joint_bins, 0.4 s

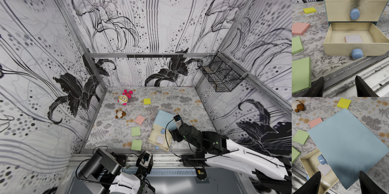R joints 64 48 49 -53 23 30, 159 -130 204, 61 34 -72, 45 -89 -4, 66. L joints -120 99 38 -38 -63 -101, 29 46 52, 82 -38 -43, -42 -91 0, 55. Camera -55 59 799, 64 0 -77, -1 -100 0

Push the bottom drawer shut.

31 131 128 135 35 28 187 160 148 131 222 115 211 155
